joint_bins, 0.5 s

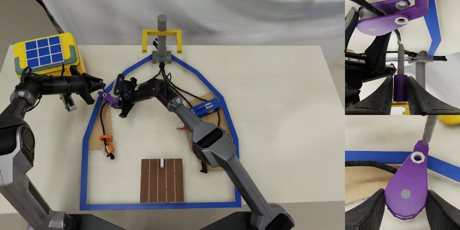R joints 35 159 -144 46 49 -62, 449 183 45, 12 74 -67, 98 -19 -4, 42. L joints 13 122 -81 -65 60 -70, 473 231 126, 41 -72 -57, 86 50 -2, 13. Camera 9 14 857, 42 -5 -90, -2 -100 5

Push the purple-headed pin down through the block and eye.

128 127 129 129 127 127 0 127 132 133 128 121 137 0
